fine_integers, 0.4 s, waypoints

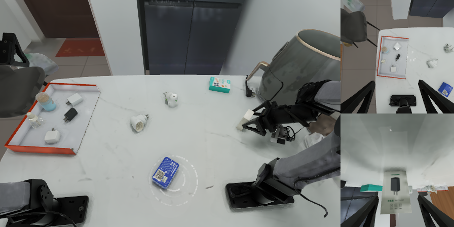R 249 -361 64, 42 48 -77, -72 70 4, 81. L 273 352 319, 48 1 -88, 0 -100 -1, 92. Camera -84 -2 563, 60 -8 -79, -9 -100 4
24876,-36113,6377,-9507,22993,3979,8112,27348,35188,31903,-30335,122,-7718,9200

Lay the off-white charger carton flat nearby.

25590,-36229,5653,-9770,22932,3670,7996,27347,35187,31906,-30335,122,-7720,9200
